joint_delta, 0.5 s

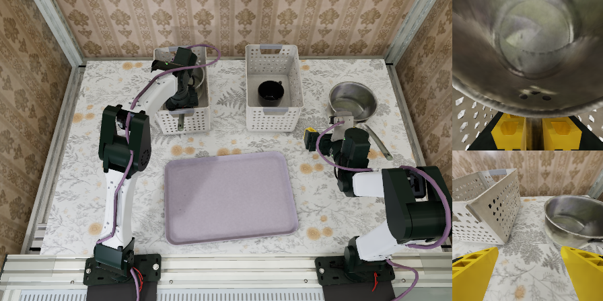R joints 0 89 23 43 -4 2, 386 -270 87, 91 13 -40, 11 -99 -6, 94. L joints -21 132 113 -55 -6 -24, 495 170 58, 29 2 -96, 13 -99 1, 11. Camera -161 28 956, 48 0 -88, 0 -100 0

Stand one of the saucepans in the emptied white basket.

L499505506473500504489
